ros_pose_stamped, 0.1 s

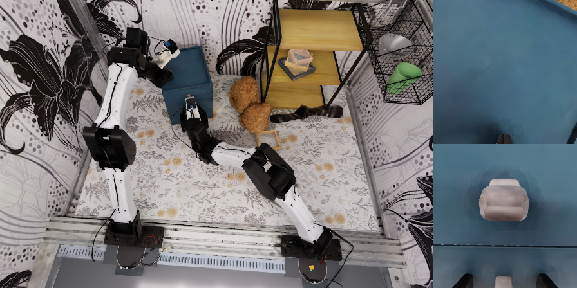R 473 150 117, 95 28 -17, 28 -96 0, 48. L 520 223 238, 45 -42 -79, -67 -75 1, 0. Camera -87 18 922, 45 3 -89, 6 -100 0
right_pose: {position: {x: 0.4732, y: 0.1502, z: 0.1169}, orientation: {x: -0.757, y: -0.110, z: -0.637, w: 0.091}}
right_gripper: {position: 0.0476}
left_pose: {position: {x: 0.5205, y: 0.2231, z: 0.2383}, orientation: {x: 0.884, y: -0.335, z: 0.302, w: 0.120}}
left_gripper: {position: 0.0000}

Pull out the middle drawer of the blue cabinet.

right_pose: {position: {x: 0.4701, y: 0.1494, z: 0.1094}, orientation: {x: -0.763, y: -0.113, z: -0.631, w: 0.087}}
right_gripper: {position: 0.0485}
left_pose: {position: {x: 0.5060, y: 0.2278, z: 0.2128}, orientation: {x: 0.893, y: -0.332, z: 0.280, w: 0.123}}
